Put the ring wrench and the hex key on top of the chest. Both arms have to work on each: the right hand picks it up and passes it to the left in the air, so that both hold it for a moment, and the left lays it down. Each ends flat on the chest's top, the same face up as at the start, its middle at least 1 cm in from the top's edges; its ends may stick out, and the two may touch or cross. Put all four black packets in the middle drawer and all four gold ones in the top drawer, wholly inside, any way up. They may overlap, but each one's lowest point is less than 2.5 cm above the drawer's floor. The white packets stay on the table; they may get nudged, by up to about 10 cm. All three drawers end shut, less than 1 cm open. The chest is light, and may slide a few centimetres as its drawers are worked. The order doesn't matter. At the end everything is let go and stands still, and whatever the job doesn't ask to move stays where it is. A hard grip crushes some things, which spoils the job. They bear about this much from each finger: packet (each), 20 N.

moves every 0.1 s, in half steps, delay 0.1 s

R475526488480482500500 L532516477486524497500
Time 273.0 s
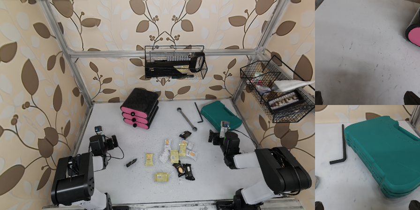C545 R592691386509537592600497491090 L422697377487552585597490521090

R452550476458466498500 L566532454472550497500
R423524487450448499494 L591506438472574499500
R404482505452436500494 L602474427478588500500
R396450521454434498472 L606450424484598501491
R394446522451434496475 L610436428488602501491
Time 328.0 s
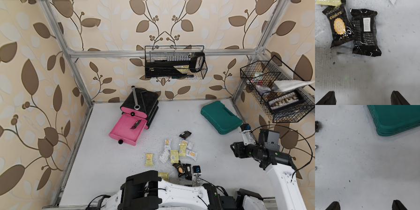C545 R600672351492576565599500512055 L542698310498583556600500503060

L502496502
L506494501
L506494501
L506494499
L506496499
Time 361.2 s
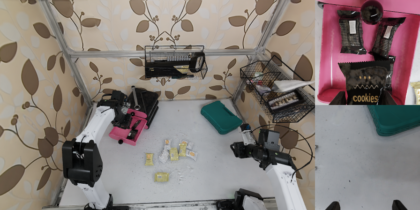C545 R600672351492576565599500512055 L451672386507593535597502475038

L482574550505520493500
L502588518501516494500
L510596501495512492500
L514582501495510492500
L514564505497508492500
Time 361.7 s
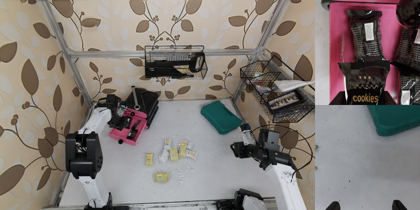C545 R600672351492576565599500512055 L445684390508594534595503469038

L511548509499506492500
L509542505497504494500
L509538505495504494500
L508534503495504494500
L508532503495504494500
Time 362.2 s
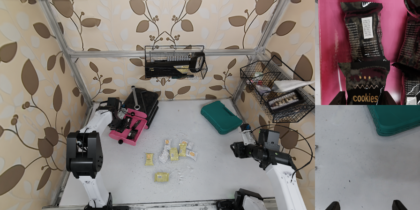C545 R600672351492576565599500512055 L445688389508594534595503468038

L508532503495504494500
L508532503495504494500
L508532503495504494500
L508528501495504494500
L508516501497502494500
L504504502
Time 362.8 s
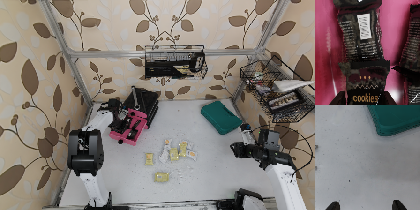C545 R600672351492576565599500512055 L446692390510594531594501467038

hold
hold
hold
hold
hold
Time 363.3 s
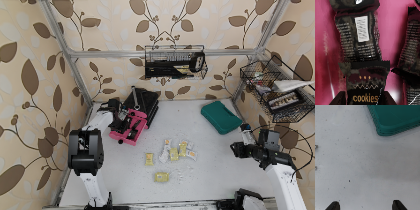C545 R600672351492576565599500512055 L446692390512594532594500466038

L499502490496500500518
L500504480492500501518
L500486482490500501511
L501466484490500501500
L505434508500500500500
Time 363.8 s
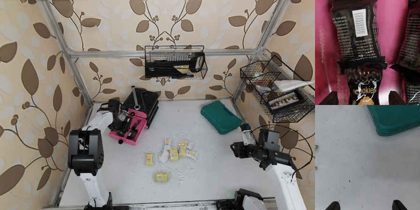C545 R600672351492576565599500512055 L446692388512595529594499467055

L509408535512500497500
L512406541528502494500
L515414535535504491500
L510430481543506486500
L501426442555506483500
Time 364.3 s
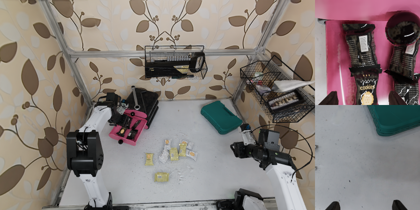C545 R600672351492576565599500512055 L447681393515591538594499465055

L494434408563506482500
L492436410571506482500
L497468420571506484500
L497498424567506484500
L497518440559504487500
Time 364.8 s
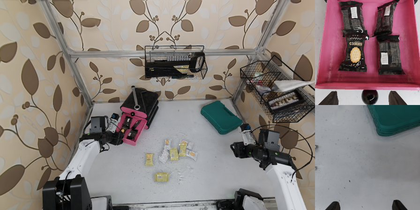C545 R600672351492576565599500512055 L445679368524574563594499466055

L494522454555502489500
L496508482545502492500
L498500500536502497500
L504488520526504500500
L506492524516502501500
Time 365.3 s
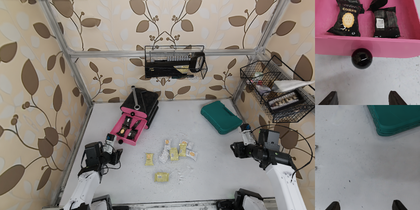C545 R600672351492576565599500512055 L443691356527559576595498467055

L504488520512502499500
L503486516510500499500
L503482512510500499500
L503484510508500499500
L503486508
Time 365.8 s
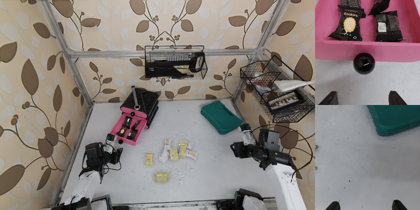C545 R600672351492576565599500512055 L443692358527557578594500467055

L503488506
L503490506
L504490504
L504492502
L502496502
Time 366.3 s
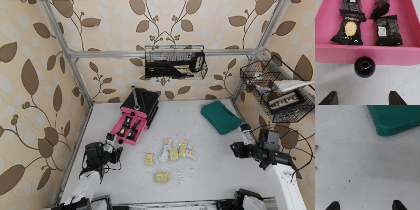C545 R600672351492576565599500512055 L443690359527555579595500467055

hold
hold
hold
hold
L499502484494500501500
L497502466490502499500
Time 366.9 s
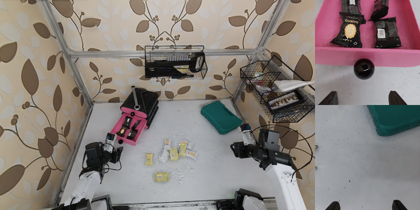C545 R600672351492576565599500512055 L443690359528554579594500467055

L487496467488494499500
L479494472484490499500
L491472513480490504500
L502442550479492508500
L519418597481496512495
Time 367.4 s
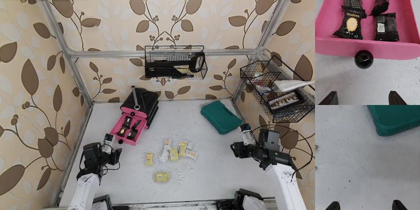C545 R600672351492576565599500512055 L443686357526558577595498469055

L527426616477496512495
L527462626473492510490
L528490628471490513490
L522514614477492510490
L519530603481492510490
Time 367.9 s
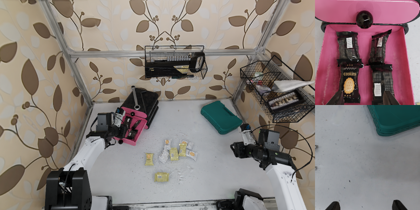C545 R600672351492576565599500512055 L453674383526568568594499465041

L509532578489492509490
L506524568497494506490
L500534546499494506490
L497546534500494504490
L494544525498494504490
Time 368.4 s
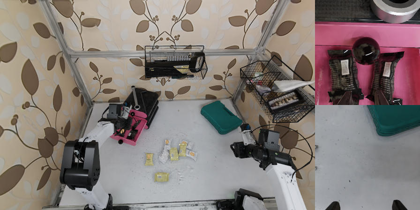C545 R600672351492576565599500512055 L456683397523574563594499466022

L493540517498494504490
L503528506498494504492
L516520497498494502494
L531514489498496502495
L537510485498496502495
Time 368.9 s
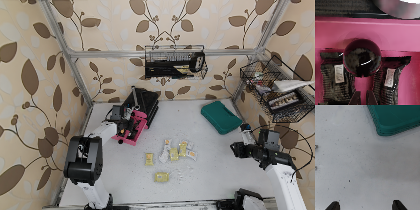C545 R600672351492576565599500512055 L459687398522574563594499467003

L533508485498498502500
L525504486498498502500
L507498491
L498494496500496504505
L490492499500496504500
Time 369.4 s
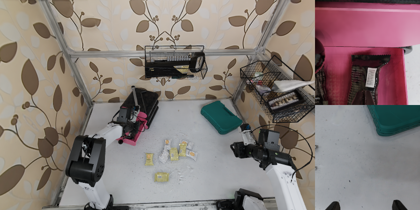C545 R600672351492576565599500512055 L467690395525576561594498465000

L490492501
L490492501
L490492501
L492492501
L494492501
L496492500
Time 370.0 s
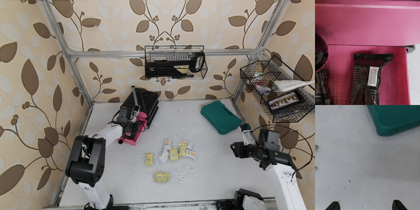C545 R600672351492576565599500512055 L466690395523576561594499466000

L498494502
L498496502
L500496504
L500496504
L500494504
L500496504
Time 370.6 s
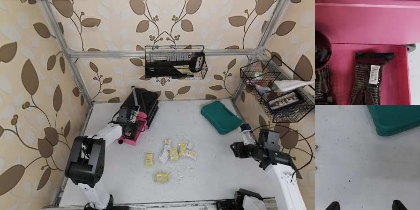C545 R600672351492576565599500512055 L466689395522576561594499467000

hold
hold
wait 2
L497484486496502500500
L494468472492506499500
L487430465504508498500
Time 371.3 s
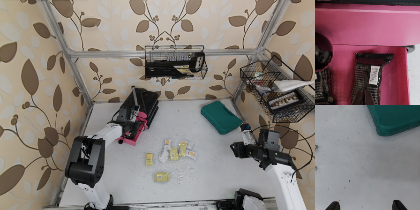C545 R600672351492576565599500512055 L466688395522577560594499467000

L483398465518510494500
L460406429529510491517
L444430393533512489517
L431502362527510492540
L435544363527510492537
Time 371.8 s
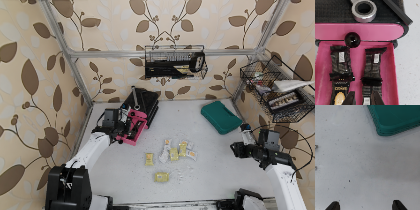C545 R600672351492576565599500512055 L457669382526564572594501466024

L448578388524510494525
L458592409520508496507
L473578446516508497500
L481564468514506499500
L499546490508508499500
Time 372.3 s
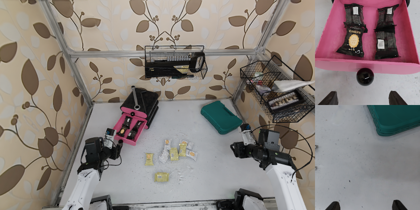C545 R600672351492576565599500512055 L443684360525556579595500470056

L510540499502508498500
L514528503500508498500
L512522499500506498500
L512516495500506498500
L511518493500506498500
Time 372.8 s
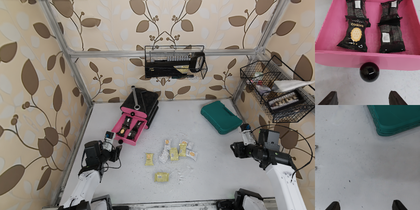C545 R600672351492576565599500512055 L442688360525554580595501470056

L511520491498506498500
L511520491498506498500
L511518491498506498500
L508510495
L506504497
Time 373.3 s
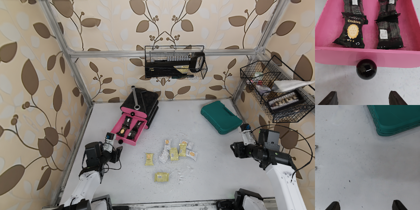C545 R600672351492576565599500512055 L443690359527555579595500468056

hold
hold
hold
hold
L500498524502496500500
L500496548506492501500
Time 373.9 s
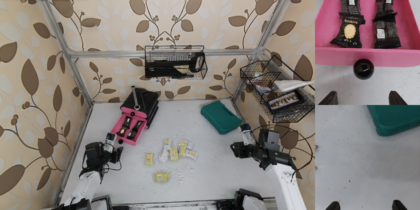C545 R600672351492576565599500512055 L444690359528554579594500467056

L506498564506490501500
L507492576506488501500
L501472582510488501500
L498460589514486501500
L505466602510486499500
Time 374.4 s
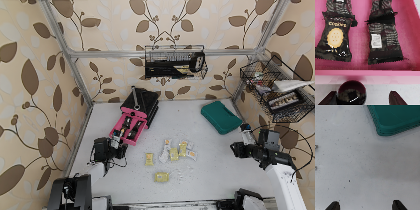C545 R600672351492576565599500512055 L449695367529557577594499465056

L519476617506488499500
L526480634504488500500
L529480640504488500500
L526480632504488500500
L523482624504488500500
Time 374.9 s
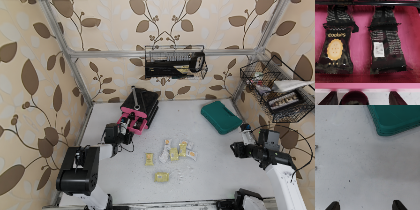C545 R600672351492576565599500512055 L456695389530557576593499464056

L517484601504490498500
L512488583502490498500
L507490560500492498500
L506488550502494498500
L501490532502494498500
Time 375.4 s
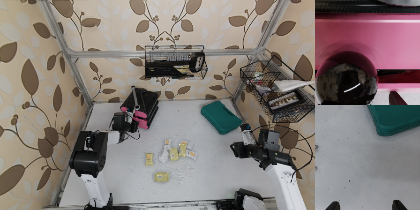C545 R600672351492576565599500512055 L462693406530555578593500464056

L496492522500492500500
L493494515500492500500
L493494515500492500500
L491494515500492498500
L491494515500492498500
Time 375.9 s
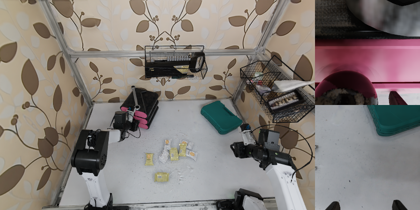C545 R600672351492576565599500512055 L463693408530555578593500464056

L493494513500494500500
L495496509
L495496507
L495496507
L497496506
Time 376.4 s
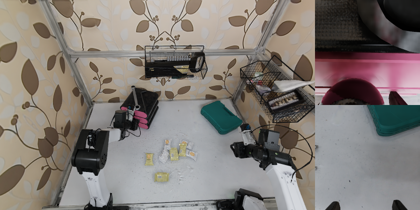C545 R600672351492576565599500512055 L462692409529555578594499466056

L496496504
L498496504
L498494504
L500494502
L498494502
L498496502
L500496502
L500496502
L500496502
L500496502
L496498476498502498500
L492500451494506499500
L482484415490506499500
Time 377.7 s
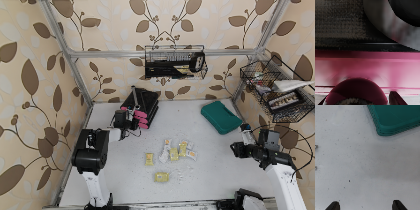C545 R600672351492576565599500512055 L462692409528555578594500466056

L474470386486506499500
L473432406492504501495
L484414435496506500495
L501434470496508500490
L509456493494508499493
